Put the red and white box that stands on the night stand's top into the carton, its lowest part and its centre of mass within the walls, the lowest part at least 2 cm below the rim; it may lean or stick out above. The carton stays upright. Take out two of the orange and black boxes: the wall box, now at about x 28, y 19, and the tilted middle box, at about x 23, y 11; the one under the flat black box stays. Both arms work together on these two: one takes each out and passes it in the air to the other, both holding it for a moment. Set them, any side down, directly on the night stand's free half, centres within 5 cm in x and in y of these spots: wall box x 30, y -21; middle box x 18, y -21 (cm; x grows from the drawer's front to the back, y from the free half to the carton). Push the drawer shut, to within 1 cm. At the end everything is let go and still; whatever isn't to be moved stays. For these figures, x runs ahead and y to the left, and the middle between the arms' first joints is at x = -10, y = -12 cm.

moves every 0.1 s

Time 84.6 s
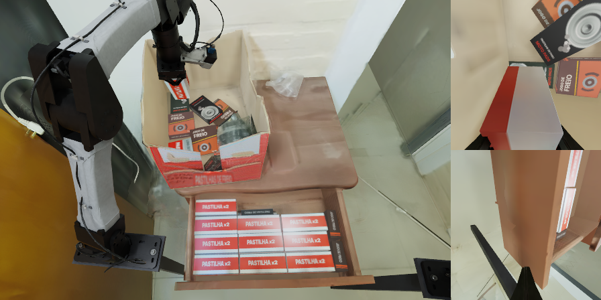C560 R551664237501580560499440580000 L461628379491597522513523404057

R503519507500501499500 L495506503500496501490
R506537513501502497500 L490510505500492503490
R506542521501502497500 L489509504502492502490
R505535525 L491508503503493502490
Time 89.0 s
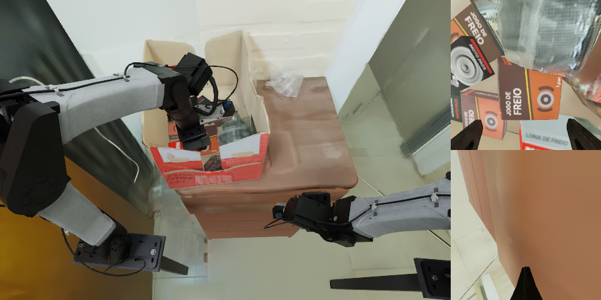C560 R553681307505583556495444583000 L478646341513597519532514406092

R488489510504501504500
R488489510504501504500
R489489510504501504500
R488489510504501504500
R488489511504501504500 L501502500
R488489512504501504500 L501505500
R488489512504501504500 L501506499
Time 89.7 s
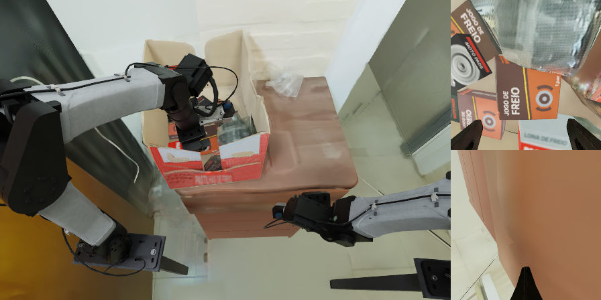C560 R553681307504583555495445583000 L477646341512598518532514406092

R489489513504501504500 L502508499501501500500
R489489514504501504500 L503508499
R489488514505501504500 L503507499
R489488515505501504500 L502508499
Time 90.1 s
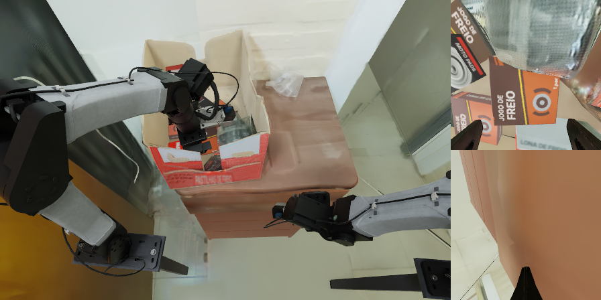C560 R553681307504584555495445584000 L478649340512598518531514406092

R490488516505501504500 L502509501501501500500
R490488517505502504500 L502508501
R490488516506502504500 L502508501
R490487516506502504500 L503508501
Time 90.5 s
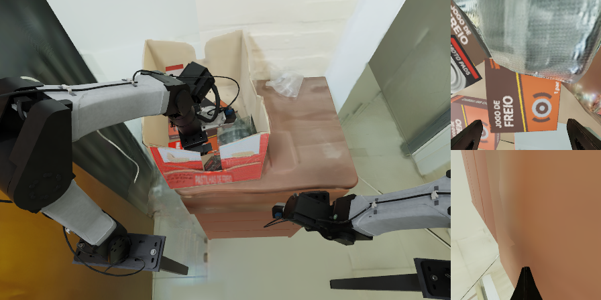C560 R553681307503584554495446584000 L478651340512598518530514406092

R491487517507502503500 L502507501
R491487516507502503500 L502508501
R490487516507502503500 L502508502
R491487517507502503500 L502508502
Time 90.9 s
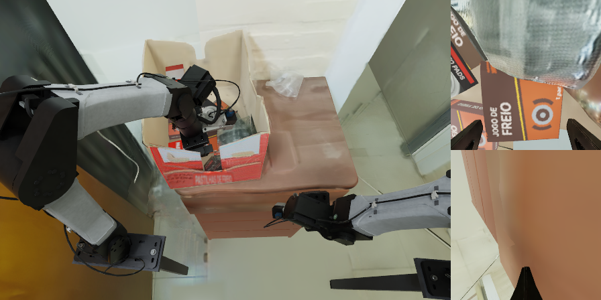C560 R553681307503584554495446584000 L479653341512598518530514406092

R490487517507502503500 L501508502
R491487516507502503500 L502508502
R490487516507502504500 L501507502
R491487517507502504500 L501509502
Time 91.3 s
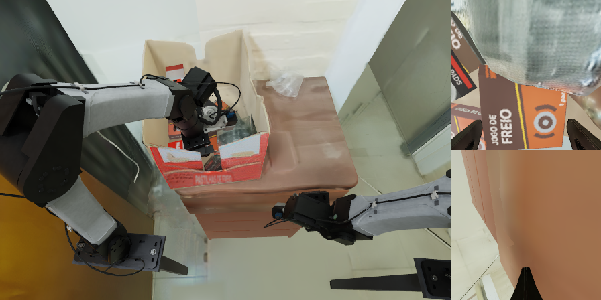C560 R553681307503584554494446584000 L479655342513597519530514406092

R491487517507502503500 L501510501
R491487516507502503500 L500510501
R491487516507503503500 L499507499
R491487517507503504500 L499506498
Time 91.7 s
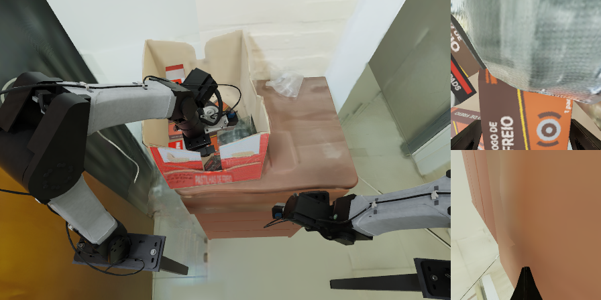C560 R553681307503584554494447584000 L479656342513597519530515406092

R491487517507503504500 L499505498
R491487516507502503500 L499505498
R491487516507503503500 L499505498
R491487517507503503500 L499504498
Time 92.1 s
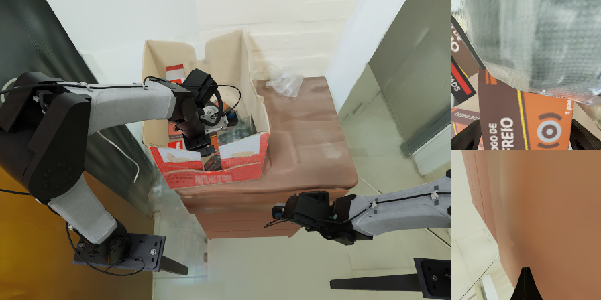C560 R553681307503584554494447584000 L480657343513597520530515406092

R491487517507503504500 L499503498
R491487517507502503500 L499503498
R491487516507502503500 L499503498
R491487516507503503500 L499502498
R491487516507503504500 L499502497
R491487517507503504500 L499502498
R491487517507502503500 L499502498
R491487516507502503500 L499502498
R491487516507503503500 L499502498
R491487516507503503500 L499502498
R490483504507502504500 L499502498499500501463
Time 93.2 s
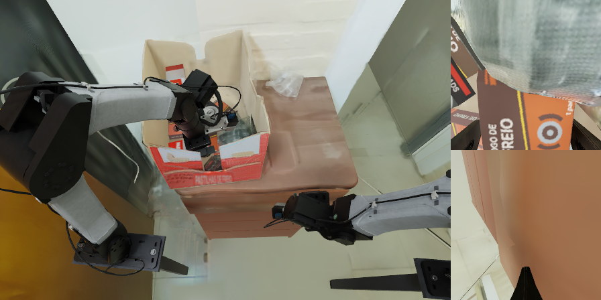C560 R553681307503584554494447584000 L479657343513597520530515406089

R489478491507500505500 L499502498499500501463
R490478482507501505500 L500501498499500500469
R492479476506501504500 L500501499500500500471
R497484468502501504500 L502496502497500503471
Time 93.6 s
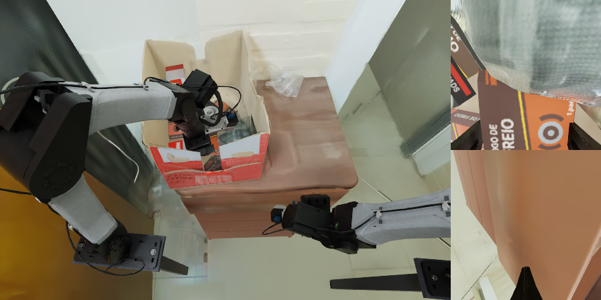C560 R551677303503581559496441581000 L479657343512597520530515406085

R500487466499501505500 L504492505494500506471
R508472472494505511500 L505490506491499508490
R515459479490509515500 L505490506491499509490
R516446482486511521500 L505489507492499509490
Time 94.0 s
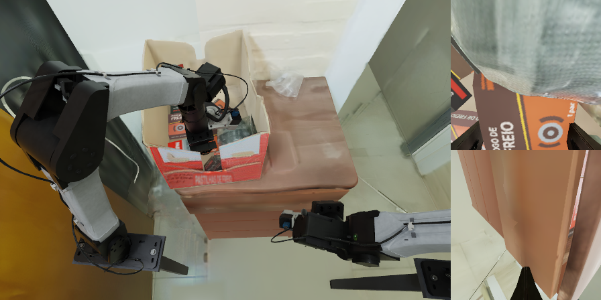C560 R555667297500582557505443582000 L479656342501600507528506404084

R515443483483511524500 L506488507493498509490
R514441484480510526514 L506488507494498509490
R510440484479509527505 L507487509496498509490
R509445487478508527500 L507483510497498508490
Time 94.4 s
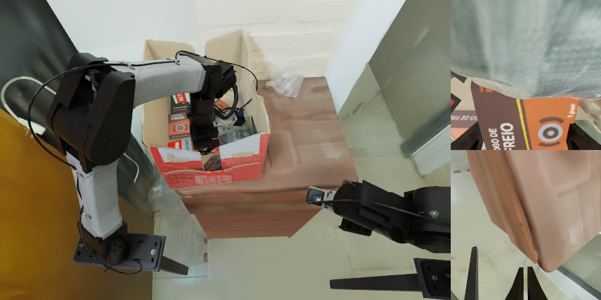C560 R561644298485587546530459586003 L478655341488599493528497404084

R507450489477507527500 L507481510499499508490
R501455497477506528509 L507472512504499503490
R495455502478505529509 L507464514509500499490
R491466508477505527511 L502460516510499497490
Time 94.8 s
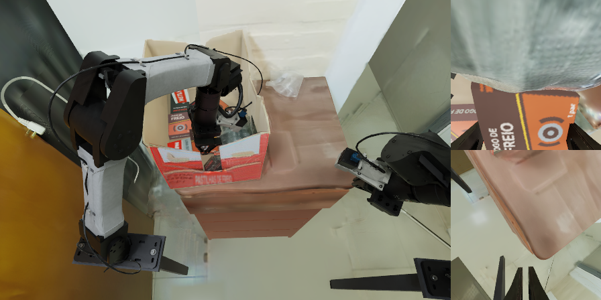C560 R567630304469589535551484585010 L478652339481597486529492405084

R487475512476504526507 L497456518511497496490
R485476516476503528512 L496446518513498495490
R484476518476503529509 L497437516515498493490
R482471519477503530512 L499419525523503485490
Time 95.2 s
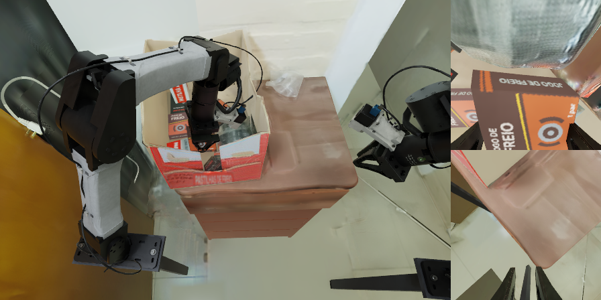C560 R569624316453585524563514577025 L477644338482598487529493404084

R480467520478503532509 L500406534529507478490
R480466521479503532512 L504402536530505470490
R481465521480503532508 L508405533528502466490
R481463523480503533512 L510419525522497464490
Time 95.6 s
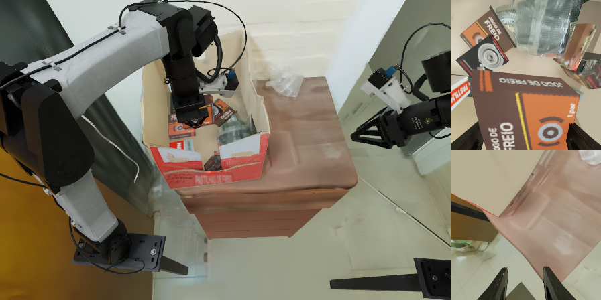C560 R568616329434573517564543563041 L477623345507599508528506404084

R482462523480504533509 L512428518518494463490
R483461524480504533512 L516430514516492462490
R483461523479505532509 L518430510515492461490
R485461523478505532512 L531435504512495459490
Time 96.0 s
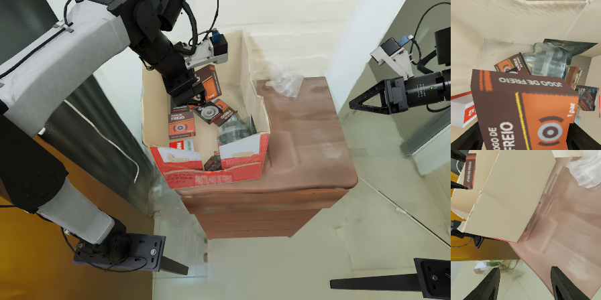C560 R568608344417553518555569548057 L483609351540588524537507408084

R486462523477504531508 L542438499510497458490
R488463523476504531512 L554446494507501458490
R489464523475504531509 L560451492505502458490
R490466521473504530512 L571463488502506459490
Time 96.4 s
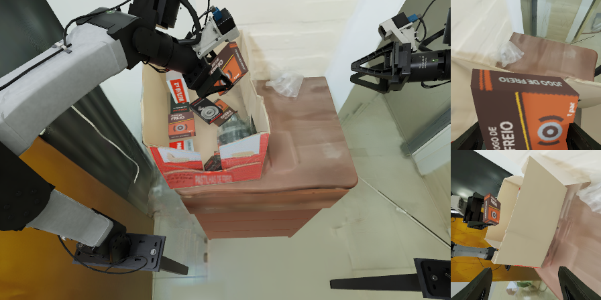C560 R567597358407529525536587533074 L502602355572562532539501408084

R491469521471503529508 L576474486498508461490
R490473521469502528512 L575474485497509462490
R489476522467502527509 L574476486496509463490
R472482504470496522508 L571474487495509464490
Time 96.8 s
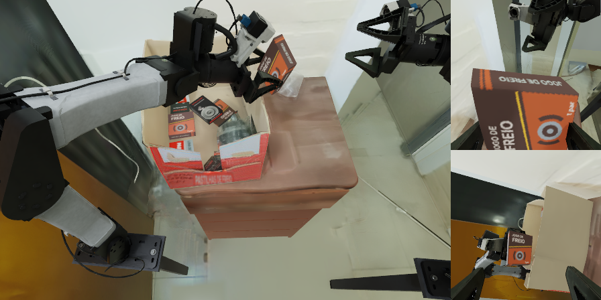C560 R567588370405505531510598516088 L530598352594525524527492404084

R457486488474490516500 L569469489496509464490
R452491476481487509500 L542469494495505475490
R451493470488486505500 L515470498495501486490
R468494478494490503500 L499462503500498491490
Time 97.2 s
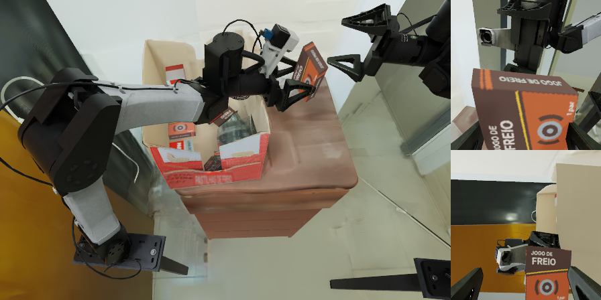C560 R556587366403500523499600498091 L544600349598508516518480404084

R481495486498493502500 L497456504505498491490
R488496491499495501500 L496457504506498492490
R489497492500495500500 L496457504507498492490
R489497492500495500500 L497457504507498492490
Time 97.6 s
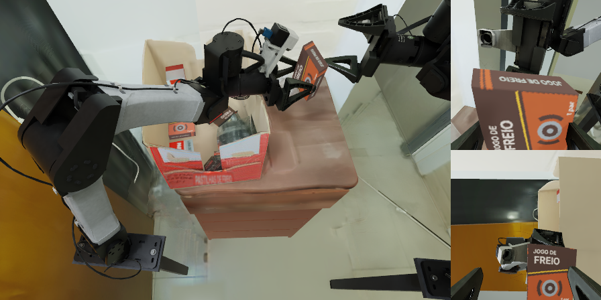C560 R554586365402499522498600497091 L544599349598508516518478404084

R489497491501495500500 L496457504508498492490
R490499491500495500500 L496458504508498492490
R493501493500496500500 L497461503507498493490
R497501496 L498469502506498494490
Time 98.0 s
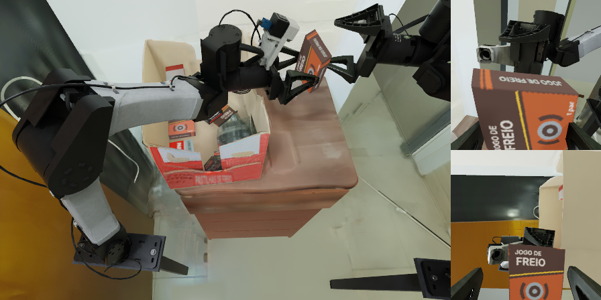C560 R552586364402499520498600497091 L544591349599501517517482403084

R499500498 L499484502503499497490
R499499498 L500499503
L500505503
L500506503
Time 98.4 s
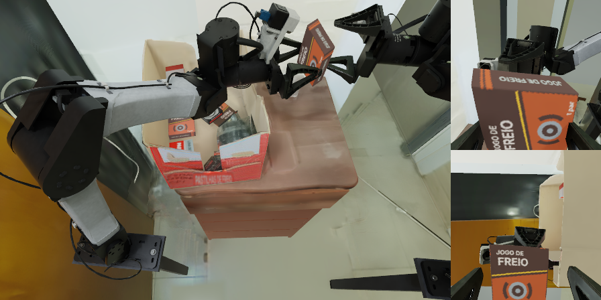C560 R552586364402499518498600497091 L544587349599498517516484403084

L500505503
L500506502
L500505502
L500505502
L500505502
L500504501
L501504501
L501504501
L501504501
L501503501
L501503501
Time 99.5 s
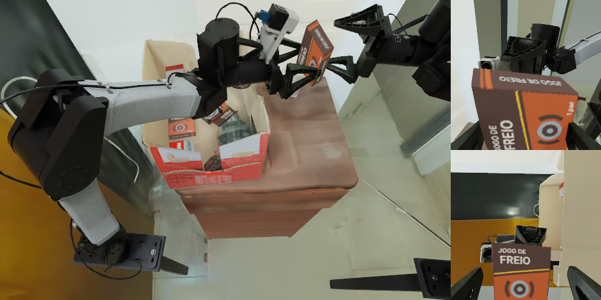C560 R552586363402499518498600497091 L544588349599499517517483403084

hold
hold
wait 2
R491500493500498500500
R482500486500495500500
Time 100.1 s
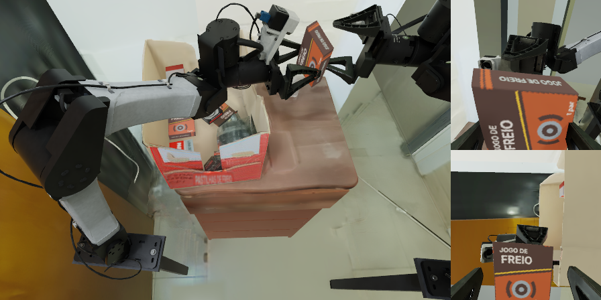C560 R550586362401499517498600497091 L544589349599499517517483403084

R478500482500494500500
R479500482500494500500
R485500486500496500500
R488500489500497500500
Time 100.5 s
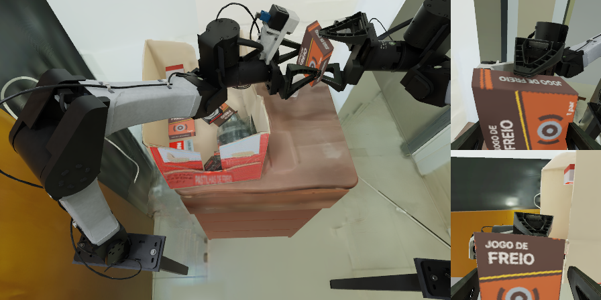C560 R543586356400499510499600497091 L544588349599499517517483403084

R494500494
R498500498
hold
hold
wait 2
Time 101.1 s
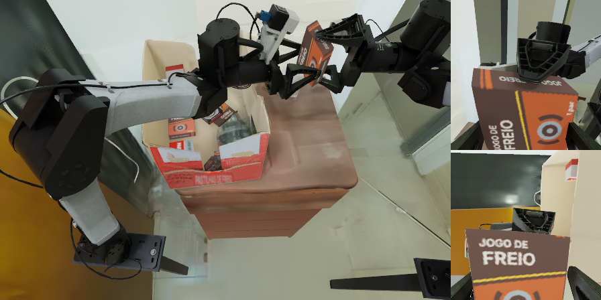C560 R541586355400499508499600497091 L544588350599499517517483403084

R501500501500500500463
R501501500500500500463
R501501500500500500477
R501501500500500500478
R501501500499500500478
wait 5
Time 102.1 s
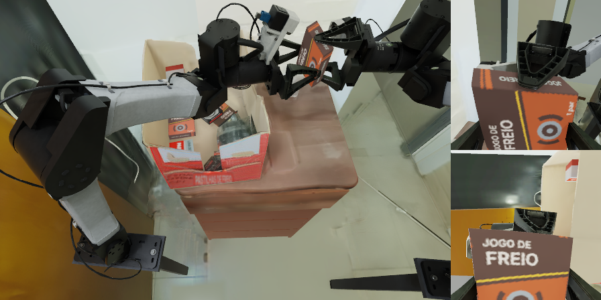C560 R541585355400499508498600497077 L544589350599500517517483403084

L499499499500500500514
L499499499500500500509
L493491501502499499508
L487485502503498498500
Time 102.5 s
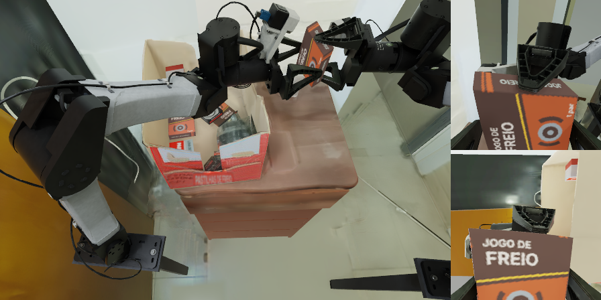C560 R541585355400499509498600496077 L544588350598499517517483403092

L482487500503498498500
L479491498502498499500
R520500502502500499490 L456495493500498503500
R539500504503501498490 L437502487498498507500
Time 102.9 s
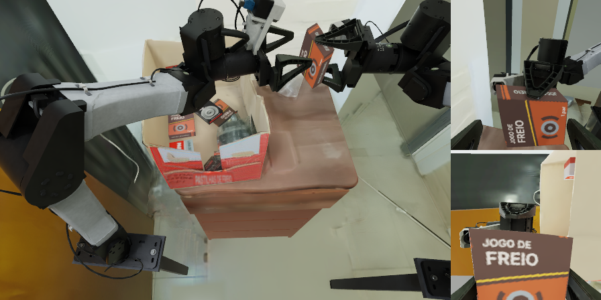C560 R543588356400500508500600494077 L535582351598497522521485403092

R541509499510500487490 L430504489498497517500
R534510491519497478490 L434503490499497524500
R513513478532489474490 L442508494502497529500
R498511478543482473490 L448503499506497530500
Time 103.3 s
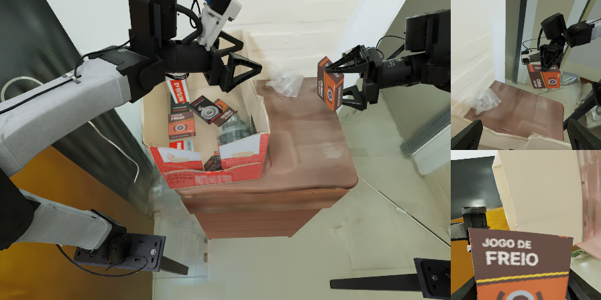C560 R554605351405530502530594481077 L511586350591530528534480408092

R497507480548482472490 L451510505506498532500
R500506483548483470490 L452519512505497535500
R506517486543484467490 L452526516505498536500
R510524487538486465490 L452535517504500538500
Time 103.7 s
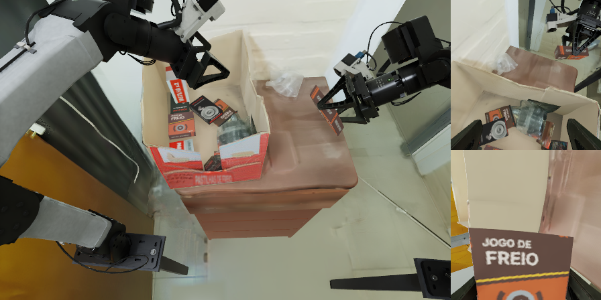C560 R554616341421561498560578516077 L495591351573561530544491410092

R510526489536487464490 L453546516502504538500
R512529488532488463490 L455552515500508538500
R516541486527490459490 L460563514497512538500
R518550487524491457490 L463569512495515538500
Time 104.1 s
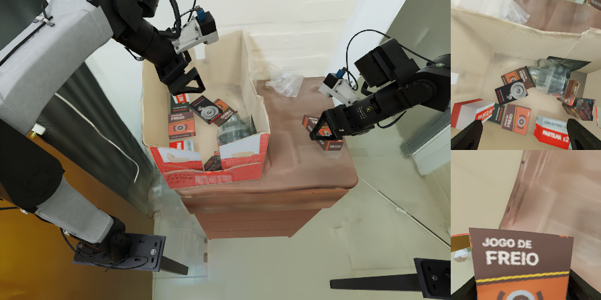C560 R554630333450586507579543543077 L481607356546586523538504408092

R520551488523492458490 L468574509493517537500
R522551490523493458490 L470575506492518536500
R519551499520496468490 L465577505487513533500
R516549506516498478490 L460579503483508530500
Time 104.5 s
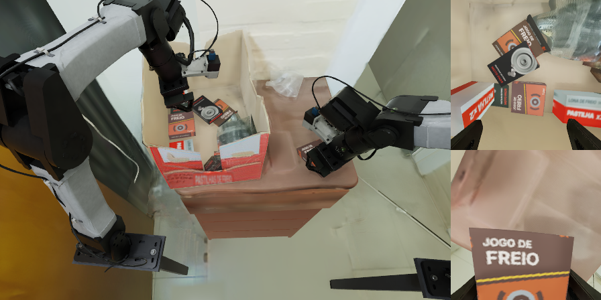C560 R555647326480596520582506556077 L470630360516598510524506403092

R513528510511500487490 L469574499486505521500
R511509509508501492490 L479565496490503514500
R504496508507500496490 L487541491493502508500
R502495506506499498490 L491528485492501505500
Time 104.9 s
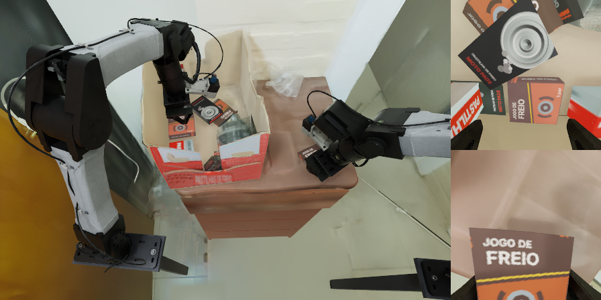C560 R558653328487596525583497556077 L465645362503600504521503402092

R502495504504499498490 L493519486493501503500
R501495503504499498490 L495516486494501502500
R501495503504499498490 L495516485493501502500
R501495503504499498490 L495516485493501502500
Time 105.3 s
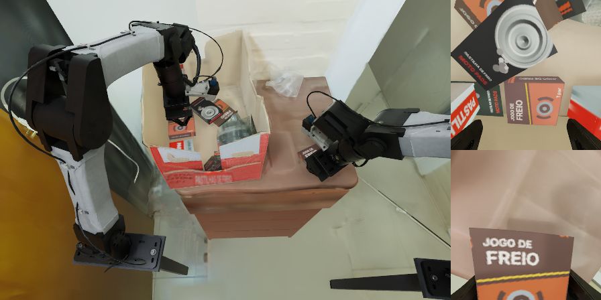C560 R558653328488596526583496556077 L464647361502600502520502402092

R501495503503500499490 L496512488495501502500
R501495502 L497509492496500501500
R500496502 L498505495
R499496501 L499502498
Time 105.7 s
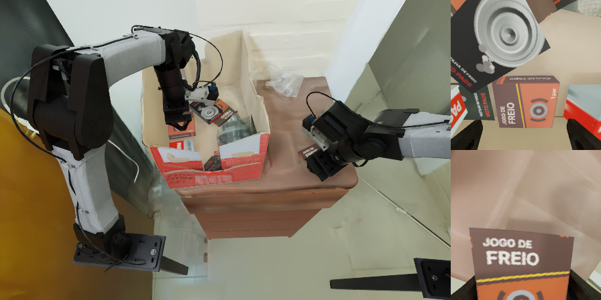C560 R559653329489596527583493556077 L463649359500600499520499402092

R499496501
R499496501
R499496500
R499497500
R499498500
